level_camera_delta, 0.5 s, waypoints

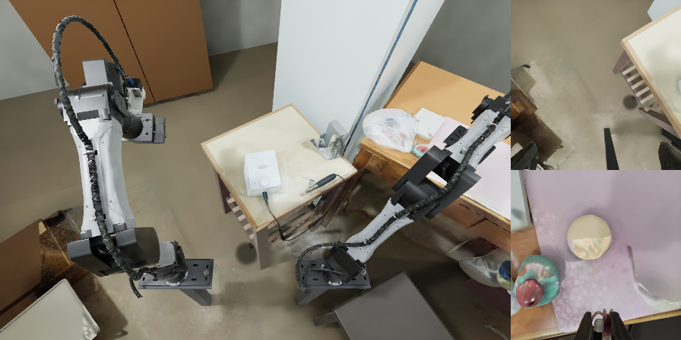R 599 636 464, 28 93 24, 64 1 -77, 16. L -278 527 445, -3 88 48, 100 3 2, 93. Camera 835, 1 84 54, 100 -1 0

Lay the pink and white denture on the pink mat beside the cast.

R504522499497503503497 L500500500
